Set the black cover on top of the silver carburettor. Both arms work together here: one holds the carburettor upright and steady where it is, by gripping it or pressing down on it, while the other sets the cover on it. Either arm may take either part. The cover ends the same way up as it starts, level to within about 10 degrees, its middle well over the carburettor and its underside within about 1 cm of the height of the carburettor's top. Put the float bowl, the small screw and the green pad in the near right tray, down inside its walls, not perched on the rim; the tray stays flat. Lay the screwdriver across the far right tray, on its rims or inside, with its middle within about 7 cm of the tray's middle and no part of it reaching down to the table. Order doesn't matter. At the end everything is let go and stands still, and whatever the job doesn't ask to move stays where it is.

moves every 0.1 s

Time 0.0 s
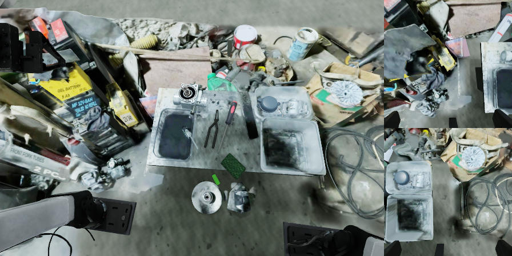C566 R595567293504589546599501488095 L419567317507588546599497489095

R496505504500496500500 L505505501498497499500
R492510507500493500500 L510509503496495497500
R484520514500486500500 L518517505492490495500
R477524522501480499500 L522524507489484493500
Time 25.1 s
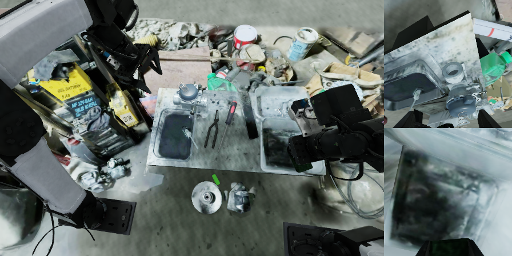C566 R563630287496598521598499520037 L465609333537593494546488588065

R499527511502498502490
R497526510502498502490
R497524508
R497516507
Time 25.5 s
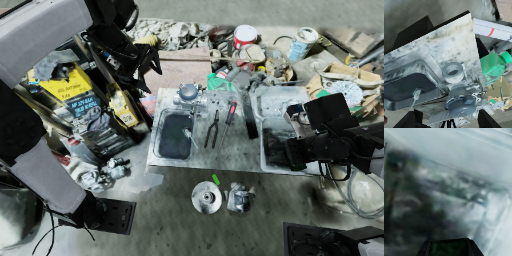C566 R563638288496597523598499520037 L465609333537593494546488588065

R498509506
R498505505500499502520
R498505505500499502520
R498501505500499502518
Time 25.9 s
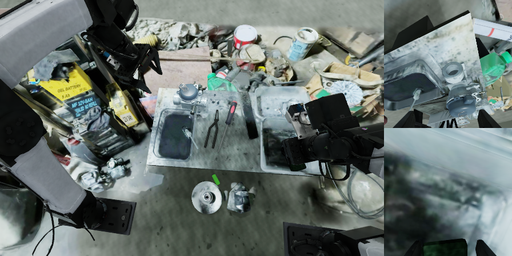C566 R564639289497597524598498519055 L465609333537593494546488588065

R494497502499498503500
R494486502499501503500
R495475502499504503500
R497457511500511503500
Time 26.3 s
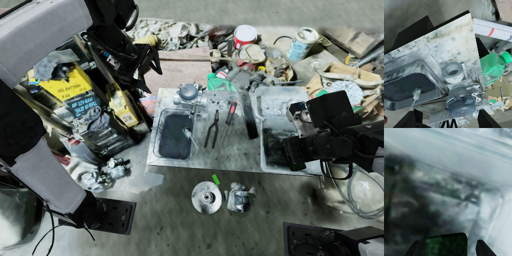C566 R564635289497597523599499517055 L465609333537593494546488588065

R500446519500517502500
R505461528499517501494
R509483532496516500494
R514504533493514500500
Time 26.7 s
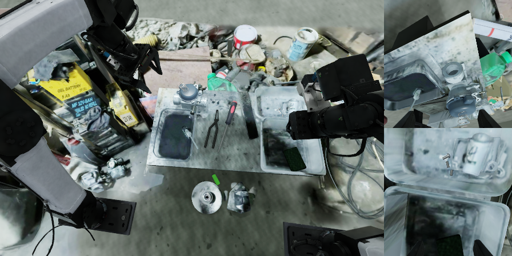C566 R563621299498596529600501504050 L465609333537593494546488588065

R513509525493511500500
R512504531498510500494
R511500537500510500494
R513501545500511500500
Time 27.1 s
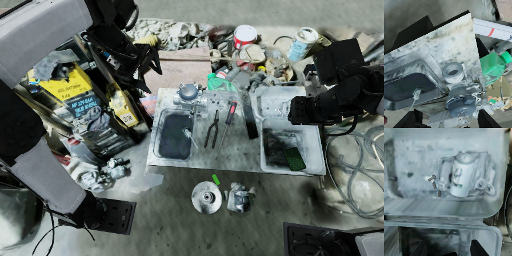C566 R566624309501597524600501492045 L465609333537593494546488588065

R512502538499509500500
R511504532499508500495
R509505527499507500495
R509506526499507499500
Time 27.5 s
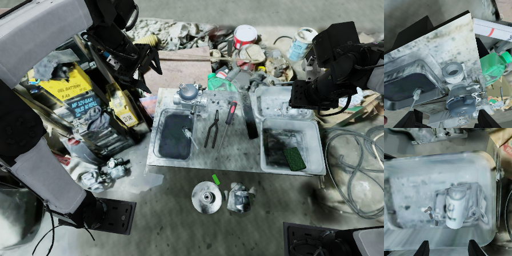C566 R568624320502597524599501485040 L465609333537593494546488588065

R509507523498507499500
R509507519498506499500
R509506516498505500500
R508505511498504500500
